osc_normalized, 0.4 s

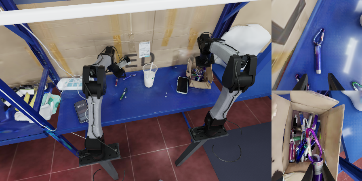R 373 -420 148, 22 -40 -89, -33 -89 32, 15. L 498 108 58, 21 -50 -84, -92 -39 1, 36. Camera -248 159 815, 61 -12 -79, -19 -98 -1

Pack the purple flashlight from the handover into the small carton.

[-0.001, -0.003, -0.005, 0.000, -0.006, 0.004, 1.00, 0.000, 0.000, 0.000, 0.000, 0.000, 0.000, 0.20]
